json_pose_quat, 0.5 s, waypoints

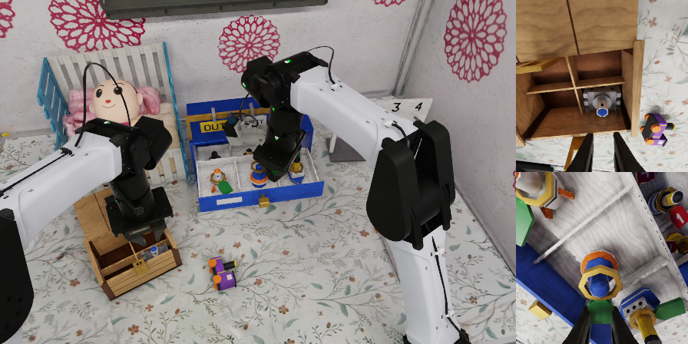R 392 -125 141, 8 7 -99, 80 -59 2, 21. L 309 130 102, -2 0 -100, 25 -97 -1, 21. Camera -119 2 745, 65 -12 -76, -18 -98 0
{"right": {"position": [0.392, -0.125, 0.141], "rotation": [0.014, -0.891, -0.450, -0.052], "gripper": 0.021}, "left": {"position": [0.309, 0.130, 0.102], "rotation": [0.001, -0.992, -0.125, 0.009], "gripper": 0.021}}

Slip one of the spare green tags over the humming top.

{"right": {"position": [0.388, -0.127, 0.124], "rotation": [0.015, -0.892, -0.450, -0.046], "gripper": 0.009}, "left": {"position": [0.308, 0.130, 0.102]}}
